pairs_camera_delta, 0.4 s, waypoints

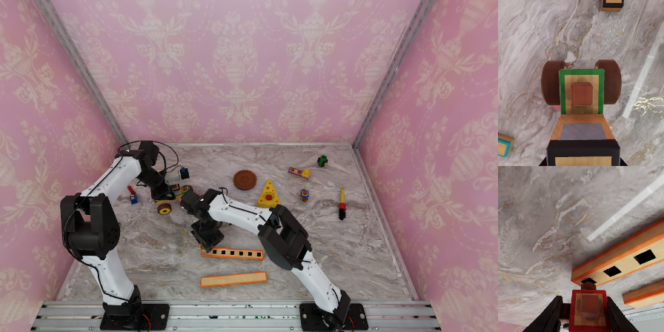R -155 281 840, -21 77 61, 69 56 -46, 42. L -296 109 912, 29 53 80, 34 72 -61, 31. Camera 872, -1 -64 -77

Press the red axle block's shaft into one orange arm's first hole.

R: position x=+2 y=+5 z=+4 rotation rx=+0.0 ry=+0.1 rz=-0.2 grip=-11 | L: position x=+0 y=+0 z=+0 rotation rx=+0.1 ry=+0.1 rz=+0.1 grip=-11
